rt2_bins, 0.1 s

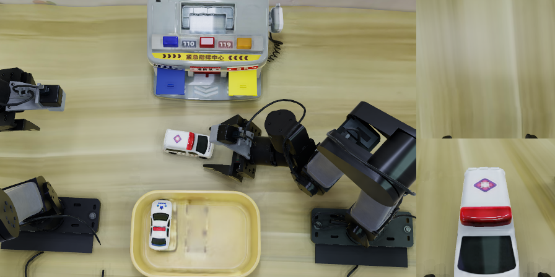R 148 -9 21, 11 90 -43, 99 -13 -1, 75. L 173 319 137, -1 -38 -93, -100 0 1, 55. Camera -87 -10 1053, 24 1 -97, 4 -100 0

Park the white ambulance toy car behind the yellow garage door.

0 128 128 128 128 128 128 58 128 128 128 128 128 128 102
